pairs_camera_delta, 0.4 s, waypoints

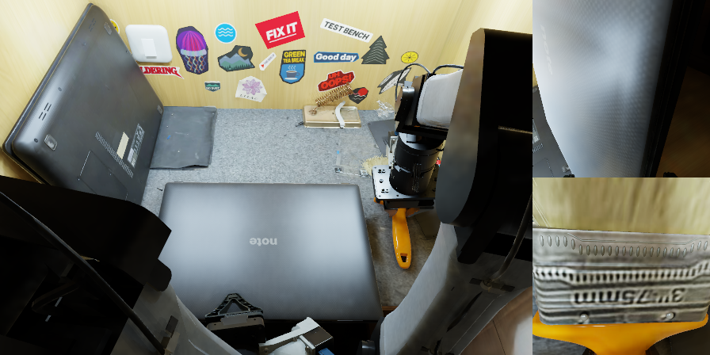R 230 58 648, 13 60 79, 99 -3 -13, 27. L -43 190 512, -13 -28 95, 5 96 29, 51. Camera 550, 1 -64 -77

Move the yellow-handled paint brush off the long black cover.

R: position x=+1 y=+10 z=-40 rotation rx=-0.2 ry=-2.6 rz=-2.2 grip=-11 | L: position x=+0 y=+0 z=+0 rotation rx=+0.0 ry=+0.0 rz=+0.0 grip=+1
